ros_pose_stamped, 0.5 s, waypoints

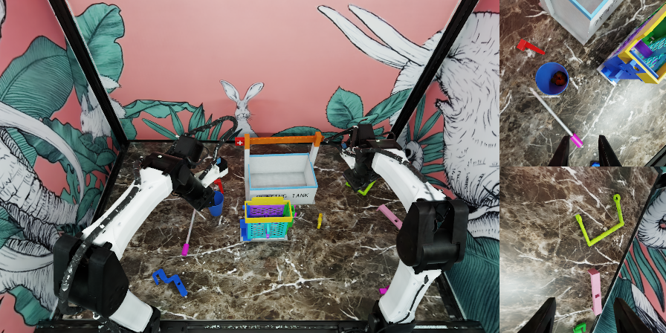R 419 -327 163, 32 -31 -90, 35 -84 41, 56. L 314 160 200, 25 -30 -92, -71 -71 4, 26. Camera -136 48 887, 64 -1 -76, 0 -100 1
right_pose: {position: {x: 0.4187, y: -0.3275, z: 0.1634}, orientation: {x: 0.951, y: 0.209, z: 0.126, w: 0.188}}
right_gripper: {position: 0.0559}
left_pose: {position: {x: 0.3145, y: 0.1602, z: 0.1998}, orientation: {x: 0.907, y: -0.371, z: 0.173, w: 0.092}}
left_gripper: {position: 0.0255}

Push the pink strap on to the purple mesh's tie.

right_pose: {position: {x: 0.3805, y: -0.4439, z: 0.0979}, orientation: {x: 0.966, y: 0.258, z: 0.005, w: 0.026}}
right_gripper: {position: 0.0564}
left_pose: {position: {x: 0.3144, y: 0.1603, z: 0.1997}, orientation: {x: 0.908, y: -0.371, z: 0.173, w: 0.092}}
left_gripper: {position: 0.0264}
